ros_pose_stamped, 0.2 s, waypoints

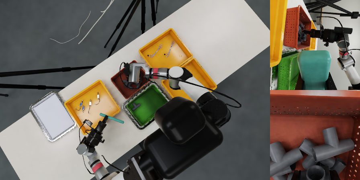R 446 -50 66, 10 -4 -99, 9 -99 5, 38. L 300 284 197, 56 -81 -18, 10 -15 98, 28. Camera 244 81 1271, 9 -6 -99, -58 -81 0
right_pose: {position: {x: 0.4463, y: -0.0499, z: 0.0661}, orientation: {x: 0.998, y: 0.046, z: 0.048, w: 0.023}}
right_gripper: {position: 0.0380}
left_pose: {position: {x: 0.3002, y: 0.2840, z: 0.1972}, orientation: {x: 0.733, y: 0.227, z: 0.193, w: 0.611}}
left_gripper: {position: 0.0278}

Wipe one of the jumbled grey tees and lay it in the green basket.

right_pose: {position: {x: 0.4460, y: -0.0499, z: 0.0639}, orientation: {x: 0.998, y: 0.046, z: 0.047, w: 0.024}}
right_gripper: {position: 0.0000}
left_pose: {position: {x: 0.3003, y: 0.2843, z: 0.1972}, orientation: {x: 0.733, y: 0.227, z: 0.193, w: 0.611}}
left_gripper: {position: 0.0000}
